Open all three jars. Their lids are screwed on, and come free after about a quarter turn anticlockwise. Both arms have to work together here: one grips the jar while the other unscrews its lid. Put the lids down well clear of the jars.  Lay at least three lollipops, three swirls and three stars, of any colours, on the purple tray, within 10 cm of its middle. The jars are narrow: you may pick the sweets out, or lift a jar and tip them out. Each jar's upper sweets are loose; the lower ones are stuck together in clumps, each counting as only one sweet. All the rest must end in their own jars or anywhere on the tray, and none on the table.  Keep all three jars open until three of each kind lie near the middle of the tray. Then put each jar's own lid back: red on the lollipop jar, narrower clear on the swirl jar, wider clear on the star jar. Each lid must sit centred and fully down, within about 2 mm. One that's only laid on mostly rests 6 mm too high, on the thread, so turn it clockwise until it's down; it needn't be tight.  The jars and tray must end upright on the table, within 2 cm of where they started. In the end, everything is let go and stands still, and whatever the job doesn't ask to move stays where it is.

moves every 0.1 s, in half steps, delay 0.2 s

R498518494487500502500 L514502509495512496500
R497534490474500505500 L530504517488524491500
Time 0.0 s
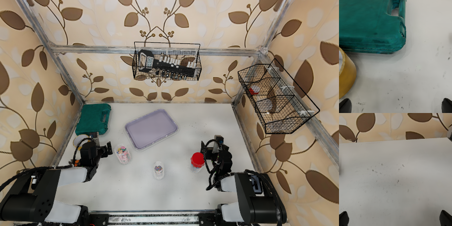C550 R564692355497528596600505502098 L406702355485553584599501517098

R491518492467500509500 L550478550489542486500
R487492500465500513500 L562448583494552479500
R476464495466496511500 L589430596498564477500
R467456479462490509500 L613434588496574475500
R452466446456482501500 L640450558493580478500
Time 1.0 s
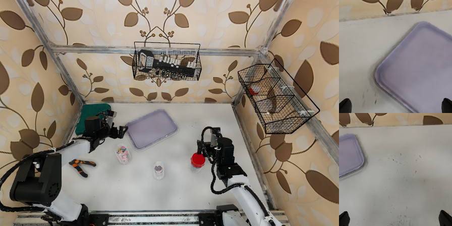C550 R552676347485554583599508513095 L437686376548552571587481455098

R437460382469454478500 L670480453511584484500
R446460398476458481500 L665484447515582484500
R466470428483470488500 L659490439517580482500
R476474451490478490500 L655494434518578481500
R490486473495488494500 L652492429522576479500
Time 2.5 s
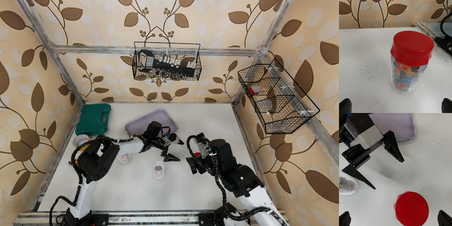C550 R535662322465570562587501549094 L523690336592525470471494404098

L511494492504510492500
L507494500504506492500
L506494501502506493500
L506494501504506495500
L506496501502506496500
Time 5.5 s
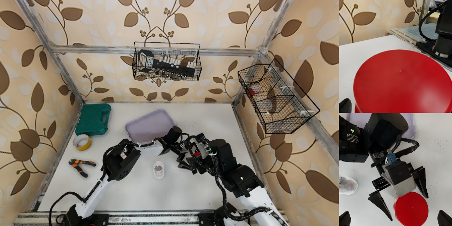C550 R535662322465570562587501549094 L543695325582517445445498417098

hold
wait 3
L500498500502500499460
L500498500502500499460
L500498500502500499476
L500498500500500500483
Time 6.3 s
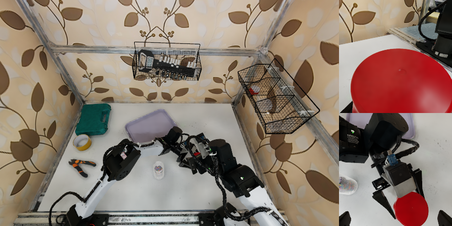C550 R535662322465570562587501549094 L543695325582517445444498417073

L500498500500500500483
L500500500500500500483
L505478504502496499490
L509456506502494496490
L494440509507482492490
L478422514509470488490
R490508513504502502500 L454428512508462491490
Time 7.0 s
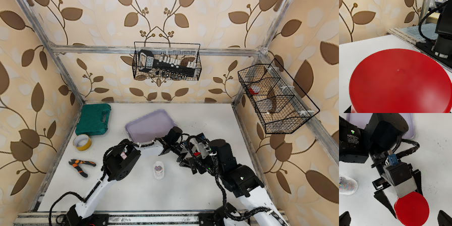C550 R535662322465570562587501549094 L543695325582517445445497416073

R478518524508506504500 L442432519508456491490
R470540517504502502500 L449440518508464491490
R474564505496500498500 L455446523508470491490
R486554501493502498500 L476446528512478489490
R494534502 L488446524512484489490
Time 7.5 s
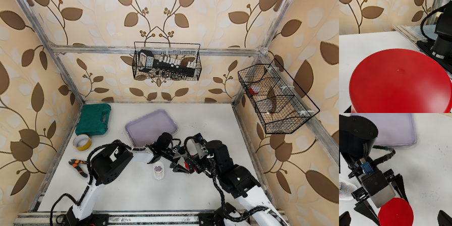C550 R531663323463567564587499550094 L534695321589519459460492409073

R498516504 L497444522513488488490
R500516503 L496444521512490489490
R500516500 L496446518512492489490
R500516497 L495446516512492489490
R499510498 L496450515510494490490
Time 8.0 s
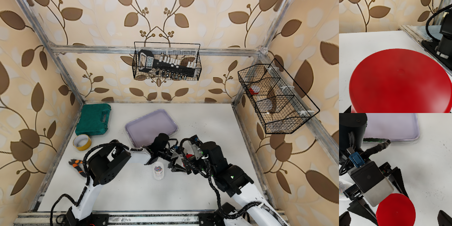C550 R530668324465569563587499550094 L532695322591520464465492407073

R499506498 L497466512507496492490
L499486508
L500504503
L499510498
L499510498
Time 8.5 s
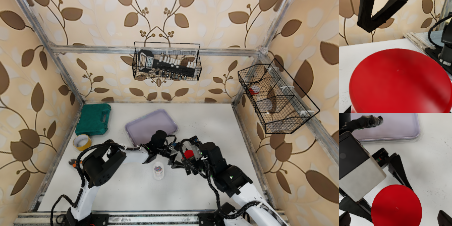C550 R530669324465570562587500549094 L531687325593516468467499406073

L499510498
L499510498
L499510498
L499510498
L499508498
L499508498
L499508498
R502504513501508502500 L499508498
R504508525504516502500 L500508500
R505518524504522502500 L500506500
R506524518502526503500 L502506499
R506522511502530503500 L502504499
R507516510502532503500 L500504500
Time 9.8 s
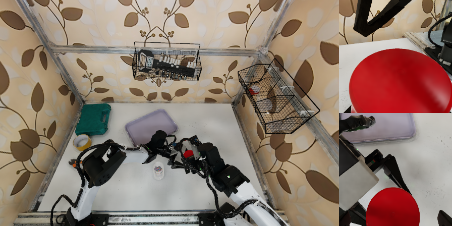C550 R530672326469570564590500544094 L531687324593517468467498406073

R500506507504524502500
R499506506503518500500
R501502504503512500500
R504500505501508502500
R506498505501508502500
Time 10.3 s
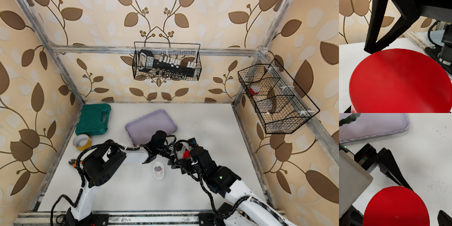C550 R529677325477571567594499533094 L531688324593517467467498406073

R505496506
R504496505
R504496505
R502496503
R502496503
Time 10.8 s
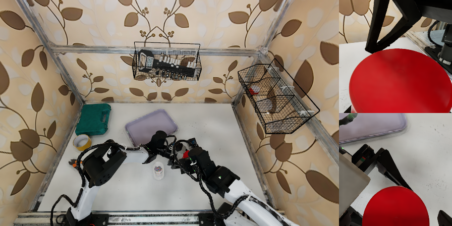C550 R529677326479571567595500531094 L531688324593517467467498406073

R501496502
R501496502
R498496501
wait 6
R498496501501500502460
R501496502501500502460
R501498502501500502477
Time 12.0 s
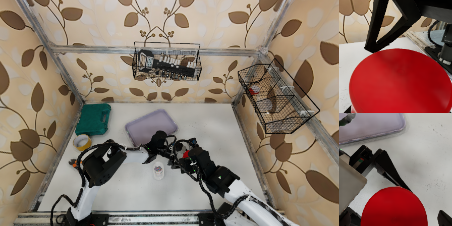C550 R530677326479571568595500530074 L531688324593517467467498406073

R498498501501498502484
R497498500501498502484
R497496500501498502484
R481498492500472500490
R464498485500446500490
R466498481503426500490
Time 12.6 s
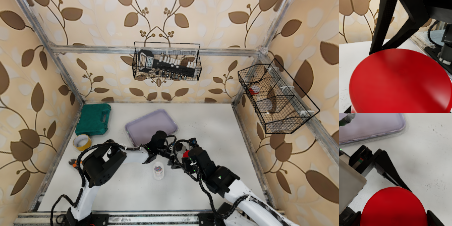C550 R530677326479571567595500530068 L531688324593517467467498406073

R466500478504412502490
R472502476504406502490
R475502474504404502490
R478504474504406502490
R482504473503408500490
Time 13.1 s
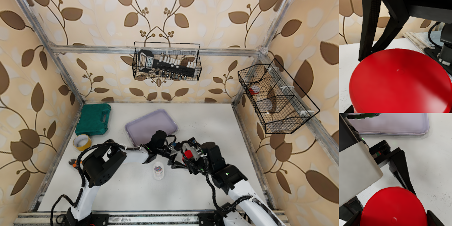C550 R529677326457571556580500561068 L531687324593517467467498406073

R486502471501412502490
R489500468501414502490
R492500469500418503490 L500498497
R493498468500422503490 L500498497
R495498466500424503490 L502498496
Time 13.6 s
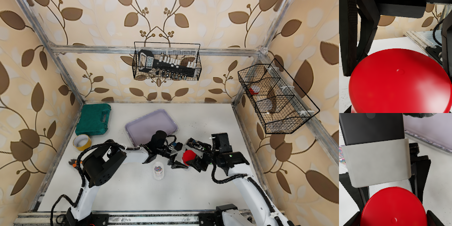C550 R529677326435571528539500592068 L531688325593517468468497405073

R498496467498424504490 L502498496
R498496471495430504490 L502498496
R499494476494436505490
R502492473495442506490
R505490469494446505490
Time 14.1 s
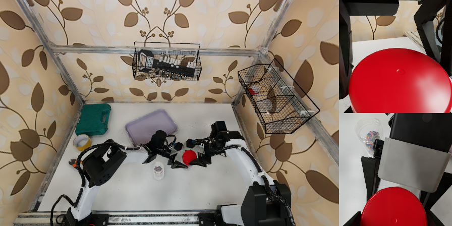C550 R529677326430571498497499600068 L531688325593517469469498405073

R502486476491454504490
R501482484488460504490
R501472484488474504490
R502464483490484503490 L500498497
R502462486494490502490 L501498494
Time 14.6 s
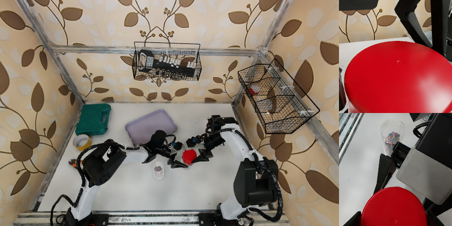C550 R529675327432570480472500596068 L531688326593517469469498405073

R501462492496494501490 L501498492
R501478492494496502490 L501498494
R502492479486498501490
R500500470480498503490 L500502507
R500500470480500503490 L500502510
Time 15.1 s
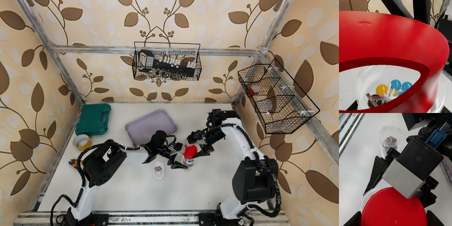C550 R529668330433572482467493594068 L531688324593516466466498406073

R500498470480500503490 L500502510
R500498470480500503490 L500502510
R500498470480500503490 L500502510
R497500472481500502490 L500502507
R496498478484500502490 L501500504
R496498485490500503490
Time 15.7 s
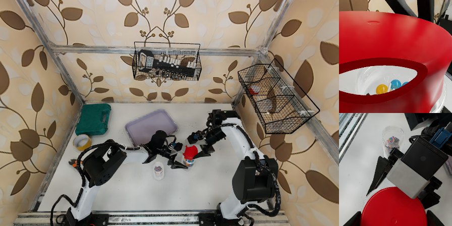C550 R530669328433571480467495594068 L531688324593517467467498406073

R497498490492500503490
R496498495
R496498498
hold
hold
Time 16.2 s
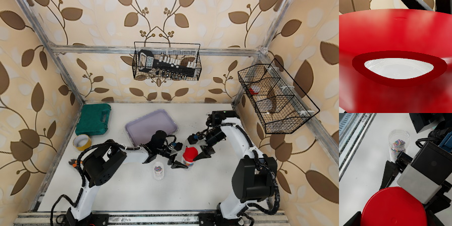C550 R530668326433570476467501594068 L531688325593517468468498405073

hold
hold
R503496520497510500490
R506490538493522498490
R517482590496538498490
R527472637503550498490
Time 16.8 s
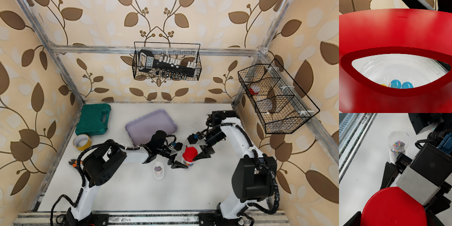C550 R529668327432569475468502595068 L531688325593517468468498405073

R532492671508552497490 L496502505498496504490
R535520681508550497490 L494506512498492507490
R532554673506544498490 L475506551499470518490
R528572668506542498490 L460502587500450527490
R530580667509542498490 L428494624506426538490
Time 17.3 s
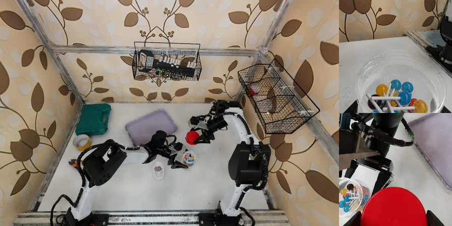C550 R535671354429570494497506600068 L531690326593520470471496404073

R532578673513542498490 L403482644511412542490
R538580679518542497490 L385482640515406546490
R542580681522544496490 L378490628515404551490
R542578661524538495490 L371500611515402554490
R544574642524534492490 L361504601513402555490
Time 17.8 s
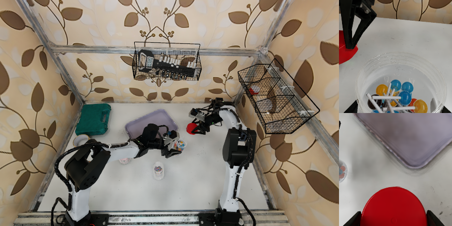C550 R540690379429570507518508598068 L518687347591540513516498401073

R534566599518524491490 L352498593516400555490
R526560565514516492490 L347490589521400554490
R519546538510510493490 L346478585525400554490
R516540525507508492490 L351464581528402551490
R516530521507508492490 L355450583532400546490
